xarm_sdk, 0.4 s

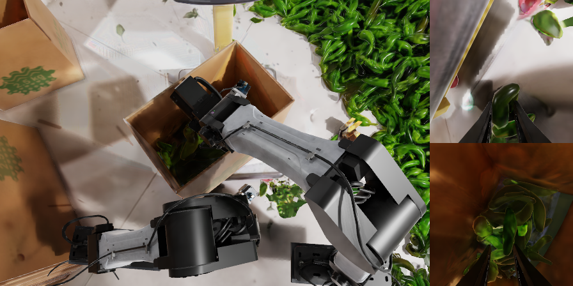R 292 47 221, 31 11 -95, -47 -85 -25, 38. L 137 20 23, 51 -2 -86, -65 -66 -37, 35. Camera 52 -1 905, 28 6 -96, 7 -100 -4
right.set_servo_cartesian([292.4, 46.6, 221.0, -165.2, -12.2, -32.4])
right.set_gripper_position(342)
left.set_servo_cartesian([137.1, 19.9, 23.0, -156.6, -20.8, -53.2])
left.set_gripper_position(317)

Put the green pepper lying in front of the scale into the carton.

right.set_servo_cartesian([293.1, 48.6, 298.1, -166.5, -13.2, -33.3])
right.set_gripper_position(350)
left.set_servo_cartesian([118.1, 15.4, 95.9, -159.4, -21.2, -51.5])
left.set_gripper_position(285)
